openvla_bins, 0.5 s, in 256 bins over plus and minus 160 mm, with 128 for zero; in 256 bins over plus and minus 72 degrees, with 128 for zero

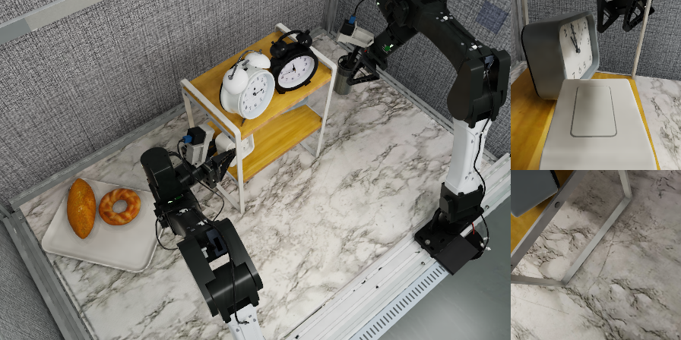R 249 -253 1154, -63 50 59, 17 -66 74, 83. L -66 -51 1025, 73 -55 40, 68 56 -48, 42. Camera 1062, 0 -53 -85

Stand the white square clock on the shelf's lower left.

128 128 128 128 128 128 232 127 128 128 128 128 128 0
